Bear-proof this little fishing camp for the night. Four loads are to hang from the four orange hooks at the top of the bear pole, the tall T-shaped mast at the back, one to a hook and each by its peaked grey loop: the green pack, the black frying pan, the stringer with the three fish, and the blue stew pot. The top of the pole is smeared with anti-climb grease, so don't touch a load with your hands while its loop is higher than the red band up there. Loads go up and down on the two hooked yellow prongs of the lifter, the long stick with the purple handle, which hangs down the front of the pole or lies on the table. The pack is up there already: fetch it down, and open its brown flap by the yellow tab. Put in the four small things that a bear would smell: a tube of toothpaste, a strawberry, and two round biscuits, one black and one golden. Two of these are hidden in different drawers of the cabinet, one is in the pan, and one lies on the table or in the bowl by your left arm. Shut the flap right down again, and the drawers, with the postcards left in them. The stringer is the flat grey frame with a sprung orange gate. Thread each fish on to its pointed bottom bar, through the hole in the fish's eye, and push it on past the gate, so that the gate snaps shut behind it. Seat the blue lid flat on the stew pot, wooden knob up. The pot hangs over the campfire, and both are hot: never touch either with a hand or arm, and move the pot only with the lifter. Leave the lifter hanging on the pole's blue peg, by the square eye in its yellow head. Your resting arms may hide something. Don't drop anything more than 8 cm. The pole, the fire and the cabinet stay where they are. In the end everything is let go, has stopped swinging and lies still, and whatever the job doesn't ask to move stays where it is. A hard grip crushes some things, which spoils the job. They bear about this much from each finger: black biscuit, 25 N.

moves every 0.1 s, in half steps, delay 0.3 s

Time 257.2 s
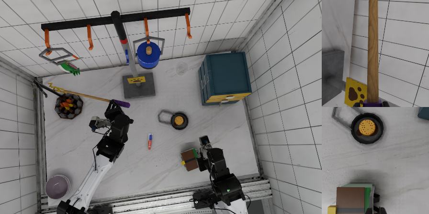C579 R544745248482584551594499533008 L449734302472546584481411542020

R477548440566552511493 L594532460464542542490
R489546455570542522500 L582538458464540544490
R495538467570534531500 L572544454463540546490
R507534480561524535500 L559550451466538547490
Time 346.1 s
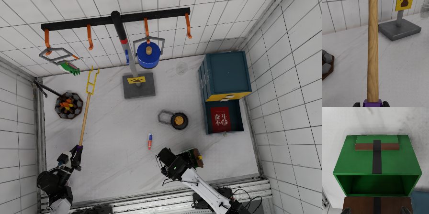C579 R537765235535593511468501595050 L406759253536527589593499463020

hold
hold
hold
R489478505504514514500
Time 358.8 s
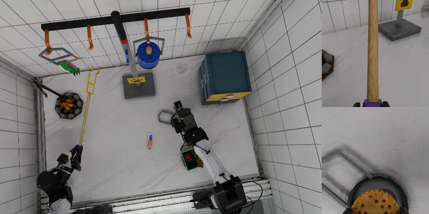C579 R524770289480587546592500540047 L406759253536527589593499463020

R520474374476418449500
R526470382481416450500
R532468386482414449500
R538470390482414449500
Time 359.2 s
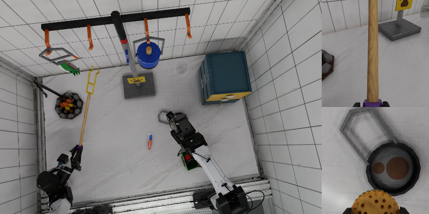C579 R524768273486595529575491566047 L406759253536527589593499463020

R543472392481414450500
R548478394480416448500
R553484396477416447500
R558492403476422445500
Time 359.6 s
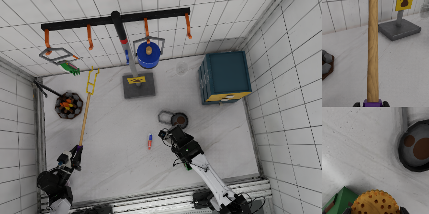C579 R525765257498598518539484591047 L406759253536527589593499463020

R563500410476428443500
R561504424479438446500
R557504436482444449500
R549498457486462462500
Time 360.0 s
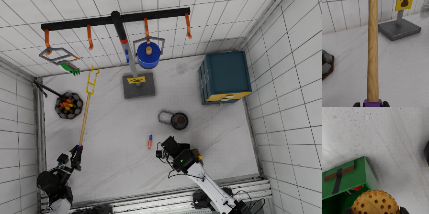C579 R528763245514598513497487599047 L406759253536527589593499463020

R541494474491478473500
R534492483493490483500
R530492483494494485500
R527494482493494488500
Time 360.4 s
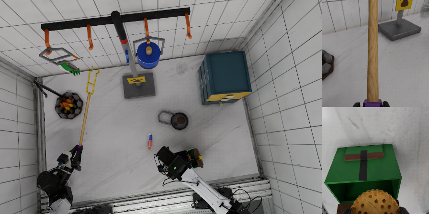C579 R532765237529595513471495596047 L406759253536527589593499463020

R527492482493494488500
R523494483493496490500
R517494488495498493500
R509494492
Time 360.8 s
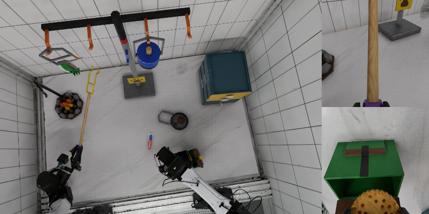C579 R534765237531594513469497595047 L406759253536527589593499463020

R503496497
hold
hold
hold
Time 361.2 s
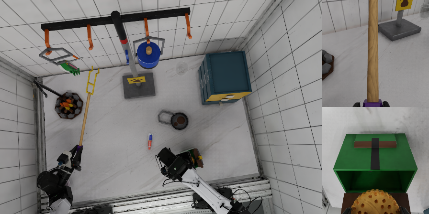C579 R536764235534593511468500595047 L406759253536527589593499463020

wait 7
R504518500
R510532498
R512534497
R509534501
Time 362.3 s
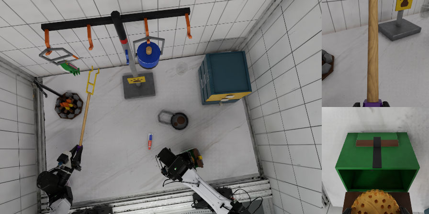C579 R537764235535593511468501595047 L406759253536527589593499463020

R502532506
R502532506
R502524506
R501520506
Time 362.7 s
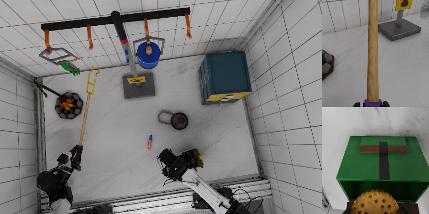C579 R538768234536593510467502594047 L406759253536527589593499463020

R503522507
R504524505
R506526504
R504526505
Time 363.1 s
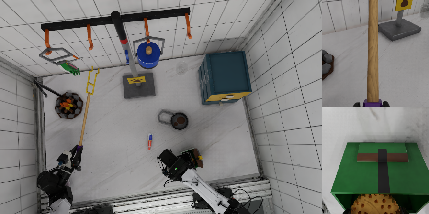C579 R538771234534593511467501594047 L406759253536527589593499463020

R504522505
R506518504
R505516502
R507514501
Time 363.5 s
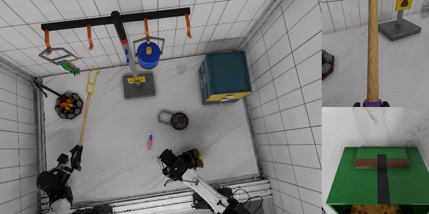C579 R538773234534593512467500594047 L406759253536527589593499463020

R507514501
R509514501
R506512499
R504506500
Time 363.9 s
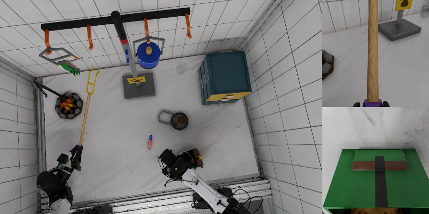C579 R538774235533594513467499594047 L406759253536527589593499463020

hold
hold
hold
hold
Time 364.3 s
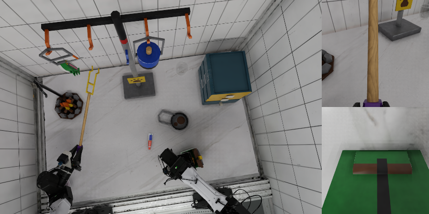C579 R539776235534593511467500595047 L406759253536527589593499463020

hold
R499500503
R499500503500500500514
R498500505500500500509
R498498505
R497498503
R495496504
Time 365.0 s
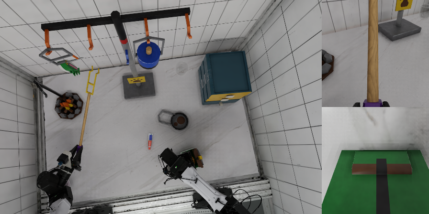C579 R539776235534593511467501595055 L406759253536527589593499463020

R495496504
R494476502
R493458503
R489436500
